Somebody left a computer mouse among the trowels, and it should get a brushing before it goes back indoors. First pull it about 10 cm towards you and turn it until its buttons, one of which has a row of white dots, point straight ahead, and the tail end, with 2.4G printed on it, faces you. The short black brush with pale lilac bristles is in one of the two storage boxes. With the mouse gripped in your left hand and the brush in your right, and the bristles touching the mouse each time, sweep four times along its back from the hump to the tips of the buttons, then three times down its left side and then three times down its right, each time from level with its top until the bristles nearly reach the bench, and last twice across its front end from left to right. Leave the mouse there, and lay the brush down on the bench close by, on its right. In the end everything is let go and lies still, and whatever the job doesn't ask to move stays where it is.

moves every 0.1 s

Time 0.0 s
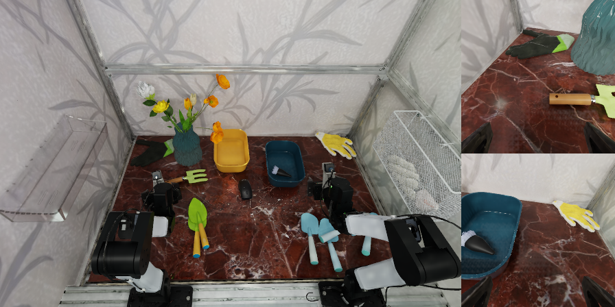C549 R587696388510538592598482496092 L424705381464541584592502539092

R492485496500500501500
R484471491500500502500
R462465488495499504495
R447465489490500506495
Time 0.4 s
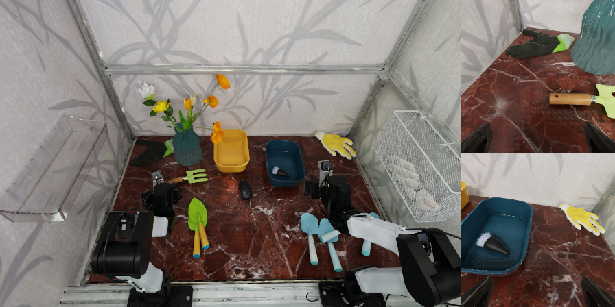C549 R578688385505539592599484502089 L424705381464541584592502539092

R437493490478502505495
R439522488468504503500
R444538488464505501500
R447541487465505500500
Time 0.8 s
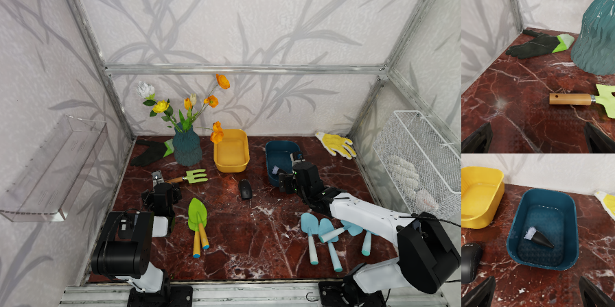C549 R552688385497561579599490511086 L424705381464541584592502539092

R447535488469505500494
R445530491473504501494
R449529493477503501495
R452529493479502501500
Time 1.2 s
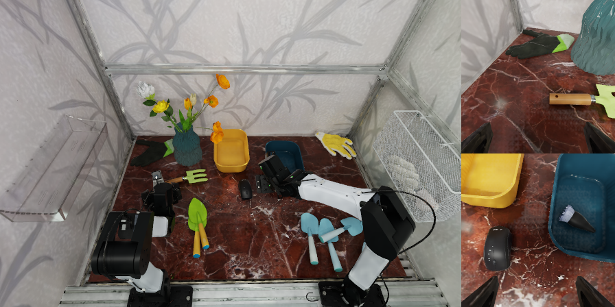C549 R532697384497579561599494513079 L424705381464541584592502539092

R459527494483502501500
R462524496486501501500
R470521497490501501500
R476518498492501500500
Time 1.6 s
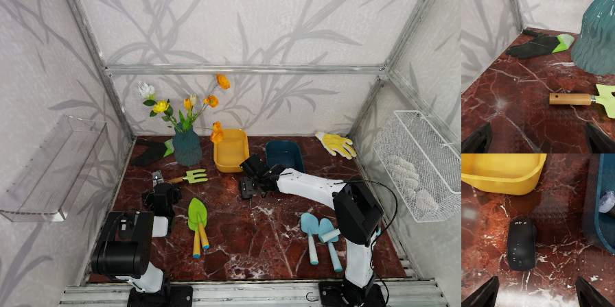C549 R520704385496586551599496514079 L424705381464541584592502539092

R483513499495502500500
R487510500497502500500
R492506500
R496503500
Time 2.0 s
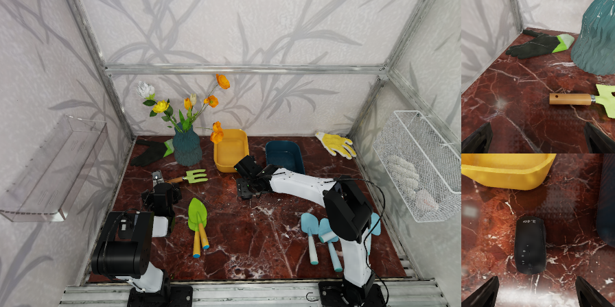C549 R517707385497587548599497513079 L424705381464541584592502539092

R497501500
R497500500
R497500500
R498501499
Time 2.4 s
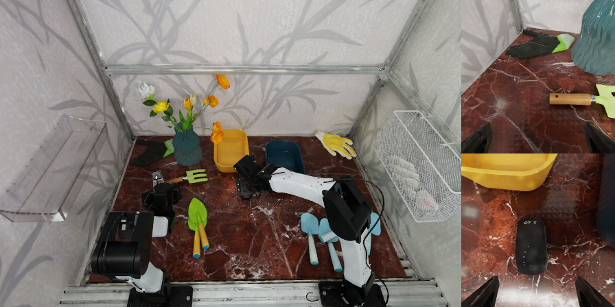C549 R516707385496587548599497512079 L424705381464541584592502539092

R499502499
R500502498
hold
hold
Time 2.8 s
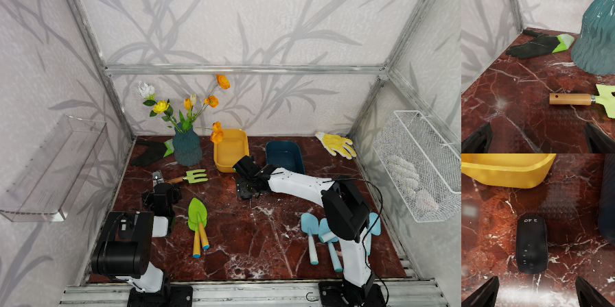C549 R516707384497588547599497512079 L424705381464541584592502539092

hold
hold
R498502505500499500500
R496505510499499500500
R494513516496498499500
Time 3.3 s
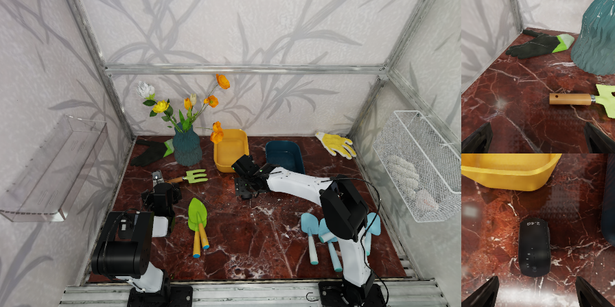C549 R514708386497588547599497512079 L424705381464541584592502539092

R493521519493496499500
R497527516493496498500
R502529512494497498500
R504527506496497498500
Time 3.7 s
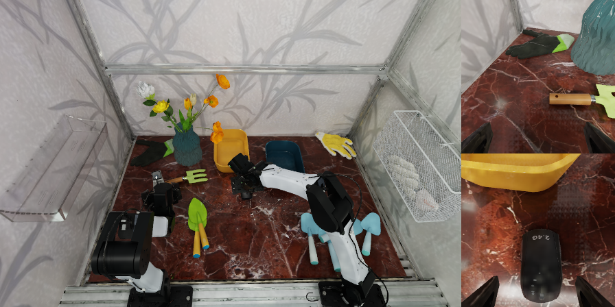C549 R512716390497591542599496514079 L424705381464541584592502539092

R501522505498497500500
R500517506
R500515506
R503514504
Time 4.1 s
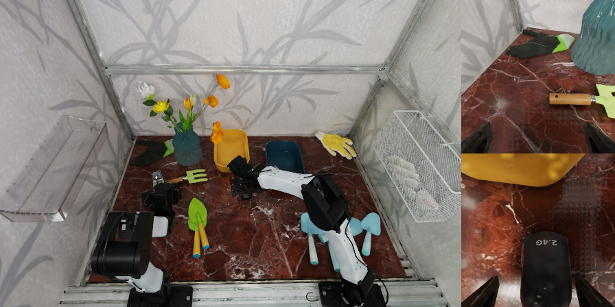C549 R511720391496591542599497516079 L424705381464541584592502539092

R505515502
R506513501
R506511501
R507509501
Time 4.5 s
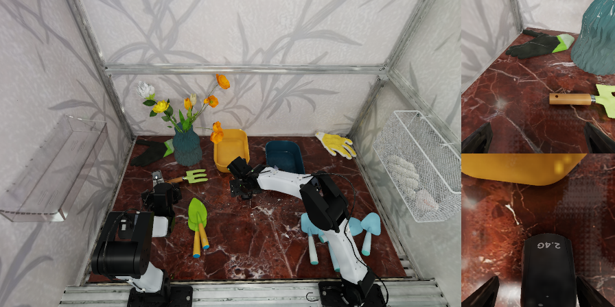C549 R510721392495591542599498516079 L424705381464541584592502539092

R507509501
R507509500
R507509500
R506507500
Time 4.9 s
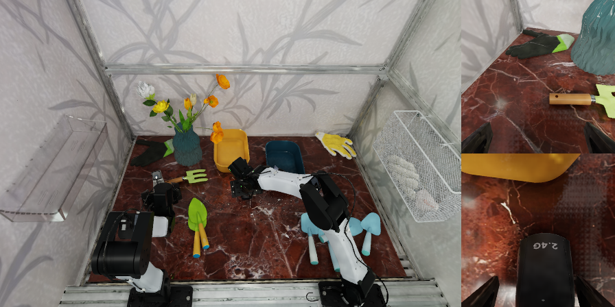C549 R512723392496591541599497516079 L424705381464541584592502539092

R504504501
hold
hold
hold
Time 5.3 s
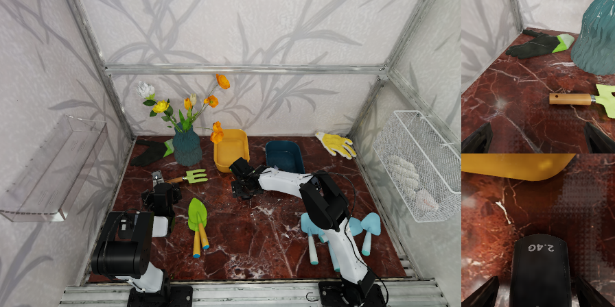C549 R512724392496591541599497517079 L424705381464541584592502539092

hold
R500500499500500500460
R500500499500500499460
R500500499500501500460
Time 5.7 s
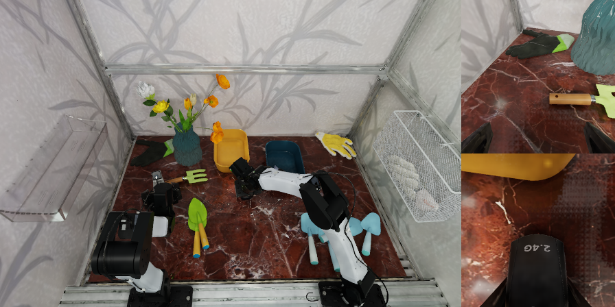C549 R512724392496591541599497517051 L424705381464541584592502539092

R500499500500501500460
R500499500500500500460
R500499499500500499460
R498492498502493501490
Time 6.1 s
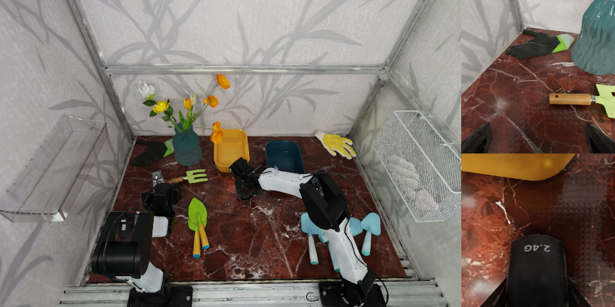C549 R512724392496591541598497517051 L424705381464541584592502539092

R497484497503485502490
R497484493503473502490
R497485490502463501490
R496485490503457501490
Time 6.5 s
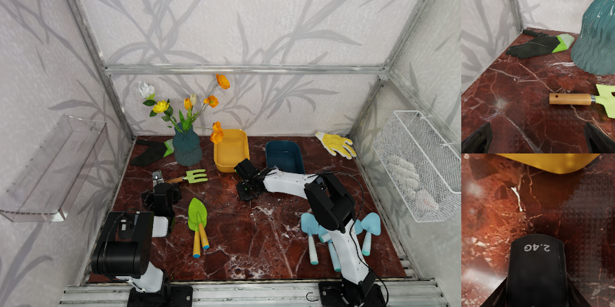C549 R513724390487591539592497539051 L424705381464541584592502539092

R494485489503453502490
R492485486503450502490
R490485484503448502490
R491492481501448501490
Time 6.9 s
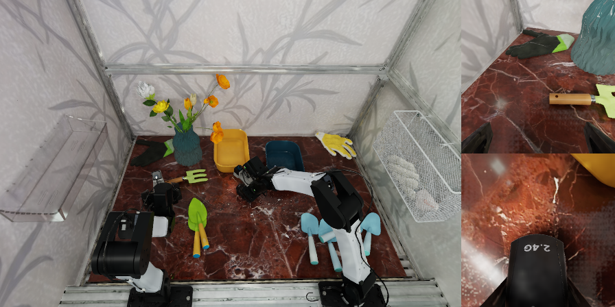C549 R514724387471591530567496574051 L424705381464541584592502539092

R493499477499448501490
R494499476498448501490
R495499477498448501490
R495499477498448501490
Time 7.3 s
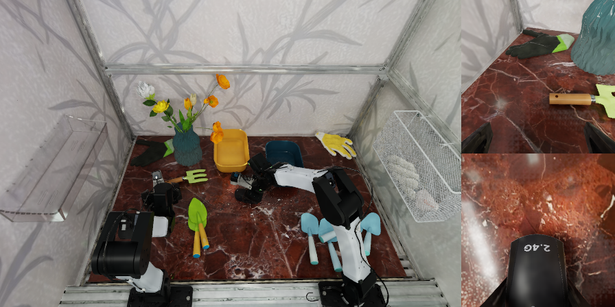C549 R513724384461591514526496597051 L424705381464541584592502539092

R496499475497448501490
R497499473496448501490
R499499471496448501490
R501499469495448501490
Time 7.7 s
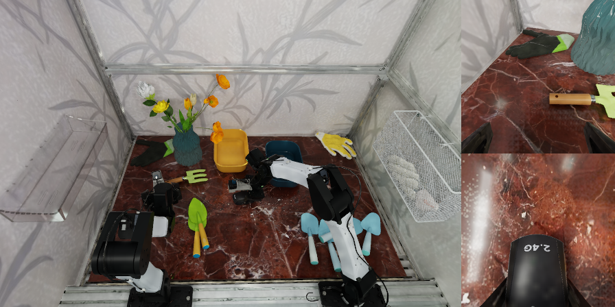C549 R511723382459591496478494597051 L424705381464541584592502539092

R504498468494449500490
R505498468494452500490
R506498467493455499490
R508499467492462498490
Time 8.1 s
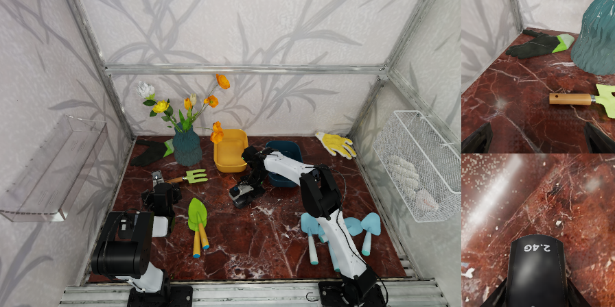C549 R511723380464591480439493579051 L424705381464541584592502539092

R508499469492467498490
R507499470492474498490
R507498473493479497490
R506498478494486497490
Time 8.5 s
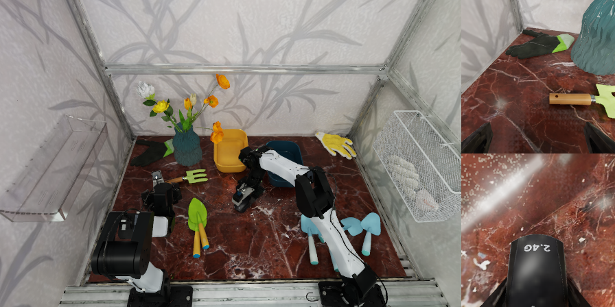C549 R511724377470591471422494562051 L424705381464541584592502539092

R506498482494491497490
R505498485494495498490
R504498487495497498490
R503498487495498498490
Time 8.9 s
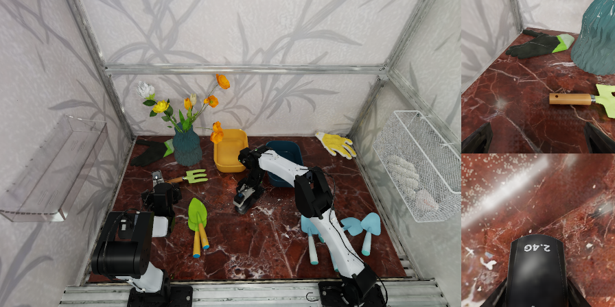C549 R512724376472591469419495559051 L424705381464541584592502539092

R503498487495498498490
R503498489495498498490
R501498491496499499490
R500498495
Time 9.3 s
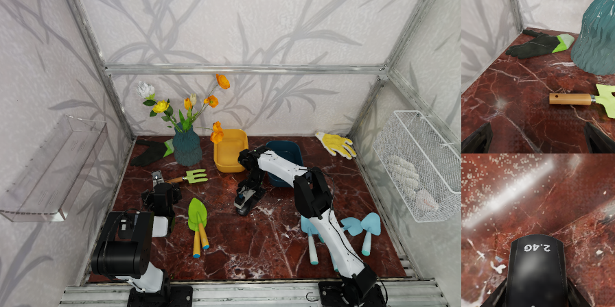C549 R513723373474590466418498557051 L424705381464541584592502539092

R499498498
R499498499
R498499500
R498499501
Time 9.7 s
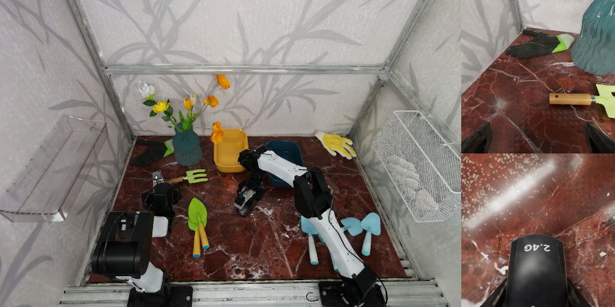C549 R513723373475590464418500557051 L424705381464541584592502539092

R498499501
R498499501
R498499501
R498499501
hold
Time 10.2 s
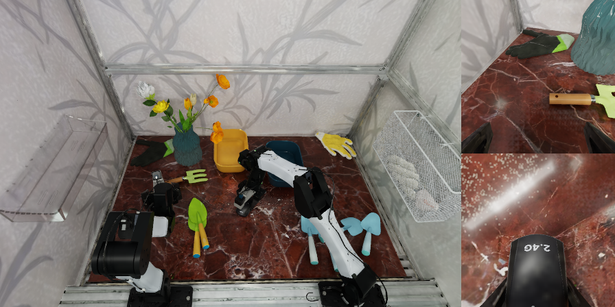C549 R513723372474590464418499557051 L424705381464541584592502539092

hold
hold
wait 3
R500499501501500500524
R500499501501500500524
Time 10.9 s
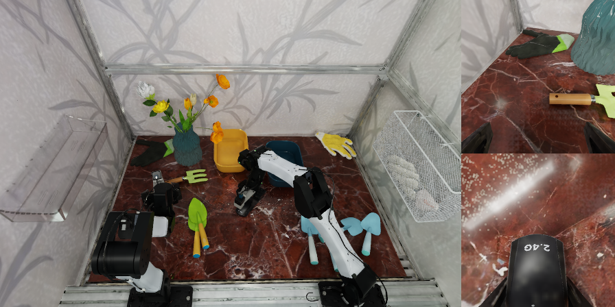C549 R512723373474590464418499557063 L424705381464541584592502539092

R500499501500500500521
hold
hold
R502501499
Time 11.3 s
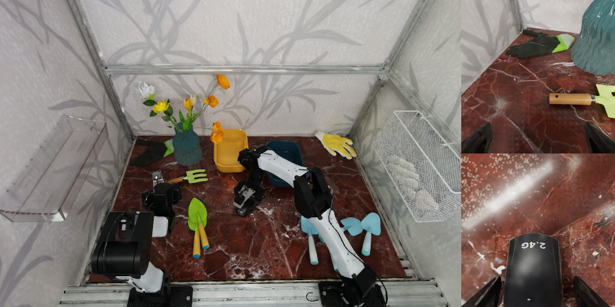C549 R512723373473590465418498557073 L424705381464541584592502539092

R503485500500500499500 L511492500502502500500
R504469502501500500500 L522484500505504500500
R512445510503506501500 L542483496505510500495
R521427517504512503500 L554485491505512499495
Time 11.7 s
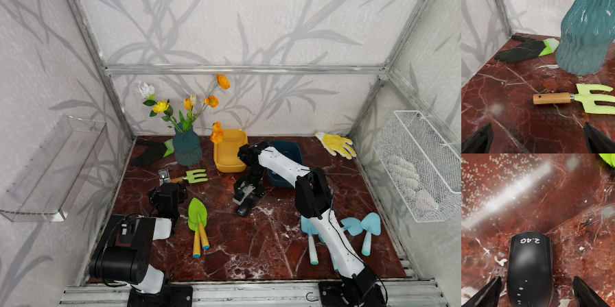C549 R512716375472590467419496558073 L433701382472538588595501530089

R535425527504523503492 L560492484504517499494
R545425537505532504492 L560497480503520499500
R549440540504540504492 L558499477504524499495
R546457539502543504500 L561495478506529498500
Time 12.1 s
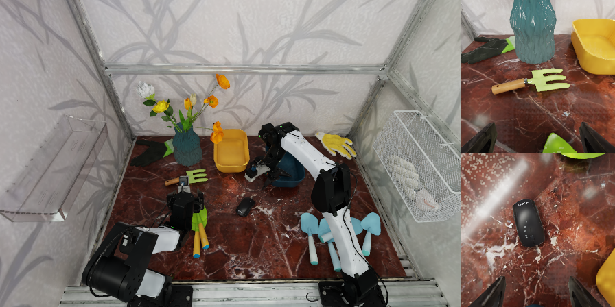C549 R526697386461590481441491580064 L453703376494538592600501506083

R540473538501545504495 L565499477505533498495
R533480543503545504500 L568503476504536498500
R532483547504546504500 L568503476505535498495
R534483551506546504500 L567503475505533497500
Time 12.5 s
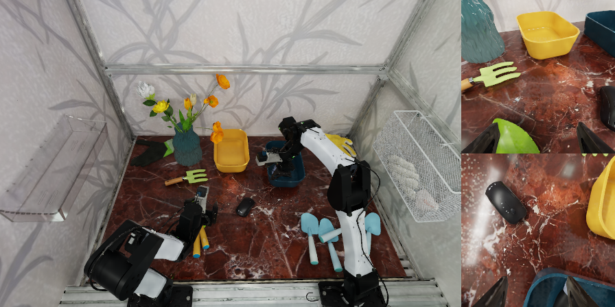C549 R537694396455589497480493598060 L473707369526538589596499473077

R537493553504544503495 L562500477506528496500
R539503554503542502495 L557496480507524495500
R537511551502537501500 L548495484507517495500
R534519546501532500500 L542495488507513495500
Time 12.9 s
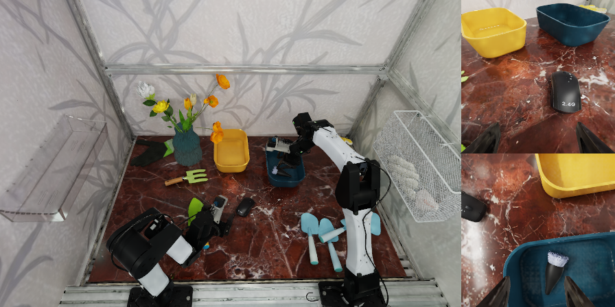C549 R548695408455588514519494598056 L490712362547538580586498450076

R527526537501523499500 L535494494507507495500
R521531529501516498500 L530493500506503495500
R515527521502510498500 L522490505506500495500
R511520516503507498500 L516490508506498495500
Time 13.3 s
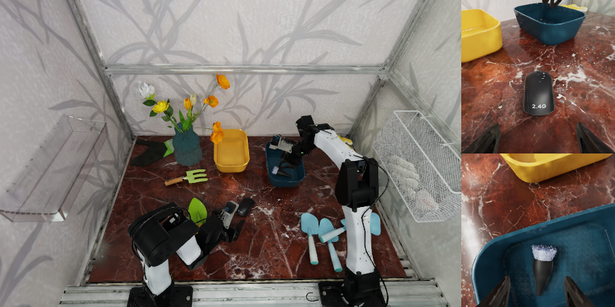C549 R552703414457589517532497595056 L499714359553536577582499443076

R509511513504505498500 L508491508505497496500
R509507512504504498500 L505491507504497496500
R509505511503504498500 L503489506503498496500
R509505510503504498500 L503490505503498496500
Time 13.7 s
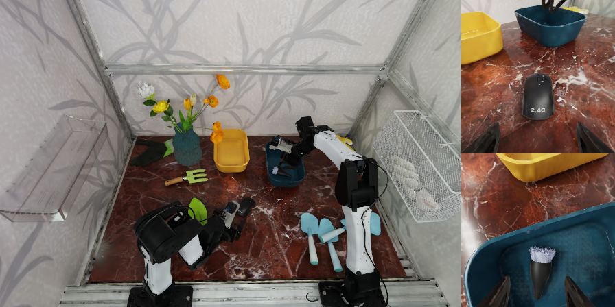C549 R552704415457588519533496594056 L499714360553535578583500444076

R509505509503503498500 L503491505503498496500
R509505509503503498500 L503491505503498496500
R508505508502503498500 L503493504502499497500
R506503505501502498500 L502495502
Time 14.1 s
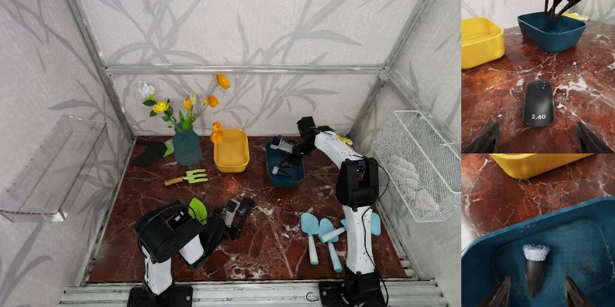C549 R554705417459588521535494593056 L500712361552532579584499445076

R502502503 L501498501
hold
hold
R499498500
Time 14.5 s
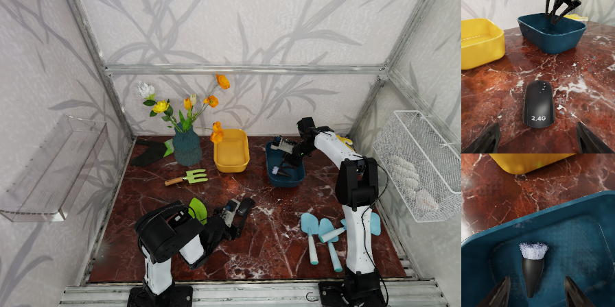C549 R555706417460589521536494593056 L500712361552531579584498445076

R498497500
R498497500
R499497500
R499497500
R499497500
R499497500
R499498500
R499498500
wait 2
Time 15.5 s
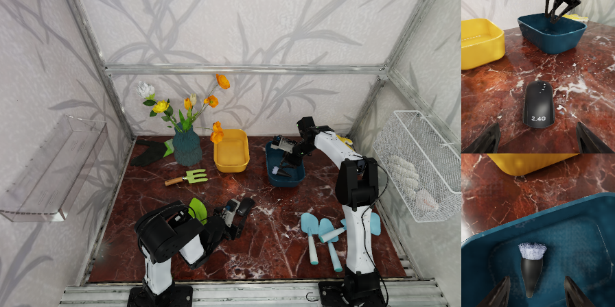C549 R555705417460589522536493593056 L500712361552531579584498445076

hold
hold
R499504498499497499500 L504502505
R498507498497494497500 L507504510
R498513497495488494500 L511511515
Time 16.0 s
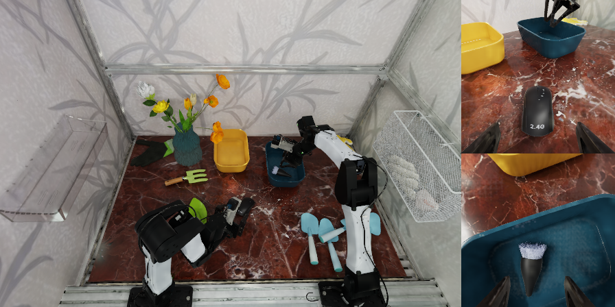C549 R555705418460589521535494593056 L502710363553530580584498445076

R499521495492483491500 L513522517499502502500
R499531489490482490500 L509527515
R500538484490484491500 L507523513
R501535482492489493500 L505517508
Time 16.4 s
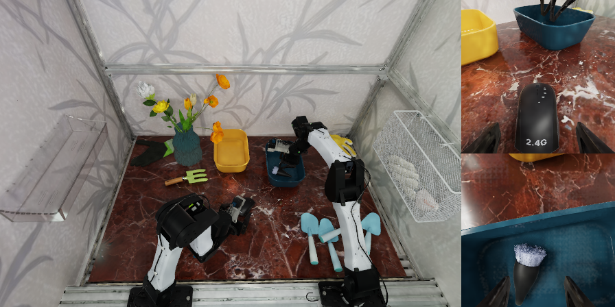C549 R554712419464593511520497598056 L505719368552533579584498445076

R501529487495493495500 L504514506
R501524492498496497500 L502510504
R500525495499497498500 L501507503
R500524496499498498500 L500504502
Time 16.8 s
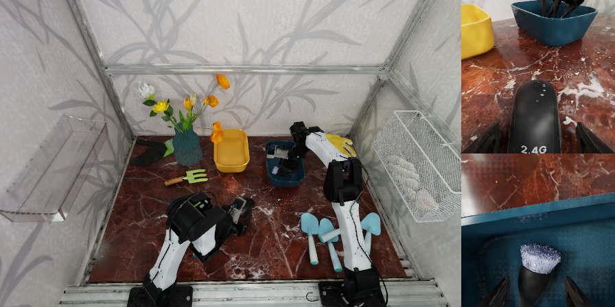C549 R554718417466594506517500598056 L506722369553533578583498445076

R500519498 L499502502
R499514499 L498503501
R499512497 L498504500
R499508497 L498505500
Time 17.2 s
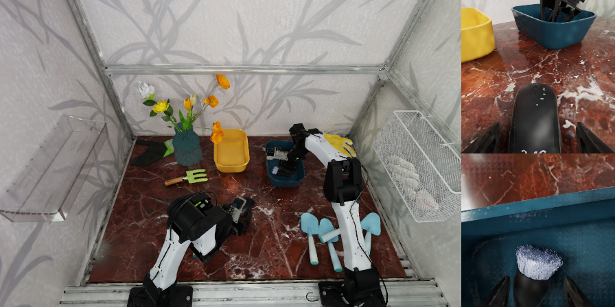C549 R554720417466594508517498598056 L507721369553531579583498445076

R499508496 L498505500
R499508495498498499500 L498505500
R499508495498498499500 L499502500
R500507495498498499500
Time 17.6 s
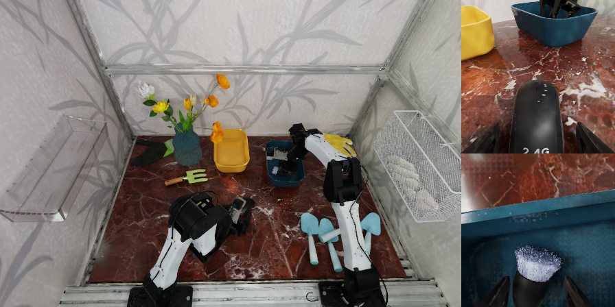C549 R554720417466594508516498599056 L506723369553531579583498444076

R500507495
R501506496
R501505498
R501503499
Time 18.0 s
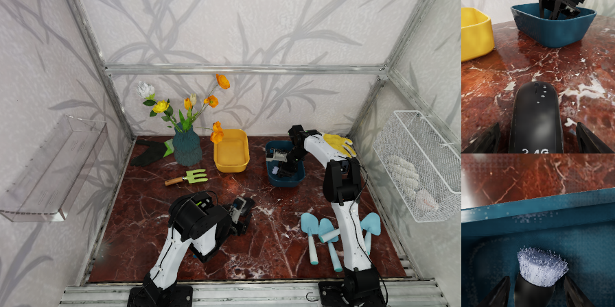C549 R554722416466594506515499599056 L506722369554531579583499444076

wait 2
R500498501
R500498501
R500498501
R500498501
R500498501
R500498501
R500498501
R500498501
R500498501
R500498501
R500498501
R500498501
R500498501500500500460 L499501500499500500460
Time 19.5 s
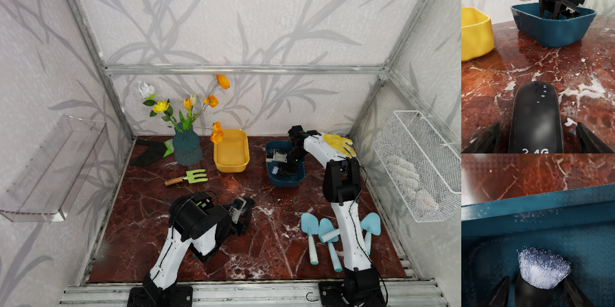C549 R554722416466594506515500599047 L506722369554531579583499444067

R500498501501500500460 L499501499499500500460
R500499501500500500463 L499501500499500500460
R500501499500500500463 L499501499499500500460
R500501500500500500463 L499501499499500500460
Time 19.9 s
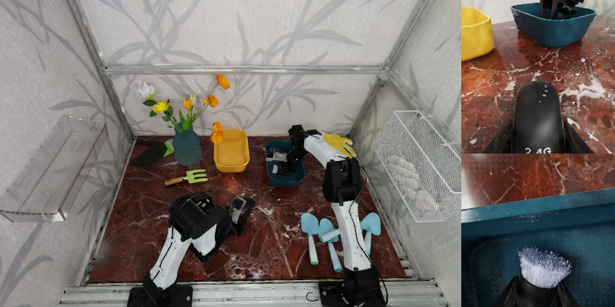C549 R554722417466594506515499599038 L506722369554531579583498444051

L499501499499500500460
R500478499502500500490 L499501498499495500490
R499454499504500501490 L499502497500491500490
R500431492504500501490 L501501495500484500490
R500409487505500501490 L502500495500479500490
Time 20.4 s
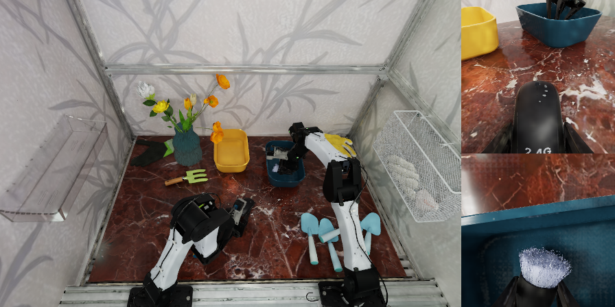C549 R554715416466594506515500599038 L507722368548531582587499450051

R502406475505516502490 L502499496500475499490
R504413464504531502490 L500498499500472499490
R504436460501545503490 L497498500500470499490
R502454474504553503490 L496497500500470499490
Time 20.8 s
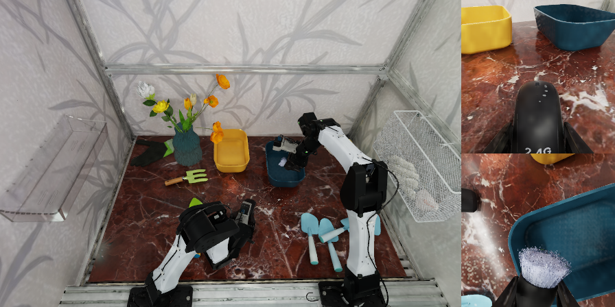C549 R556692402469594514540500591038 L510722365529530591596498471051

R501474488505558503490 L495498500499471500490
R503486493504561503490 L494498499499472500490
R505489496505563503490 L493500498499476501490
R506487497507564503490 L492501496500479502490
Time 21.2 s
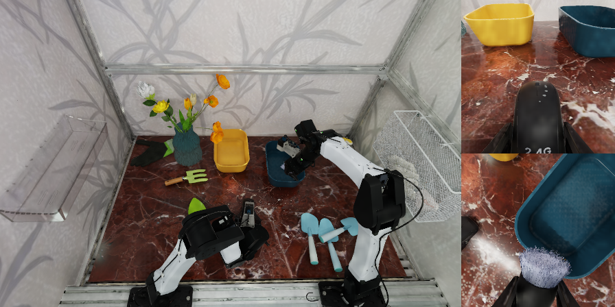C549 R556691395481595523577500563038 L511722365509530595600497492051

R508486497508564503490 L491503495500484503490
R509487497509565503490 L491506495499487504490
R511497495507565501490 L492505495499491504490
R512507492505566500490 L493505496499494504490
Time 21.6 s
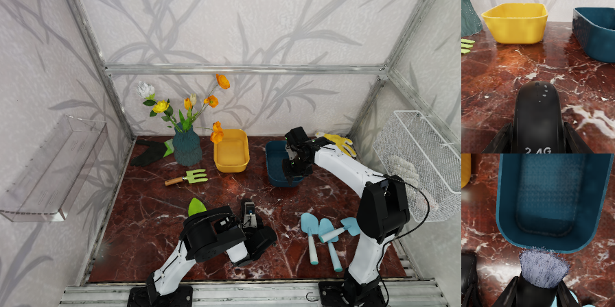C549 R555692390501595530600498504038 L510722364497530595600496505051

R513514488504565499490 L493505495499497504490
R515522483503564498490 L494505496499498505490
R516532479502561497490 L495505496499499505490
R517537477502558497490 L496505496499499505490
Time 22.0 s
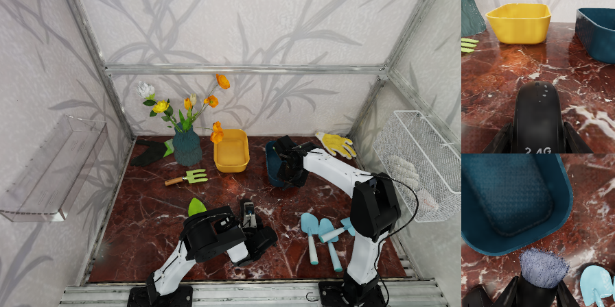C549 R556698385516595526589497455038 L510722364495530595600496507051

R516541479502547497490 L497505496499499504490
R515542482503538497490 L498505497499500504490
R512540488504525497490 L499505498
R508537494506515497490 L499505498
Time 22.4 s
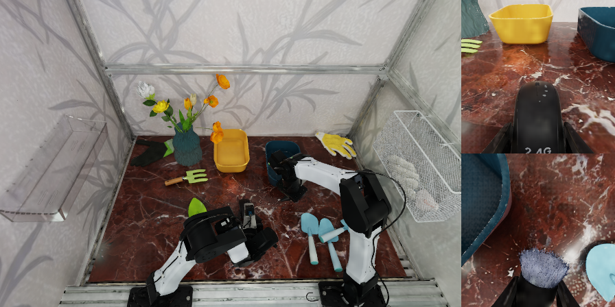C549 R559713377527596513564493424038 L509722364493529595600498508051

R504530501507508498490 L499504498
R503525504507504498490 L499504498
R503519507506503498490 L499504499
R503515507505502497490 L500504499
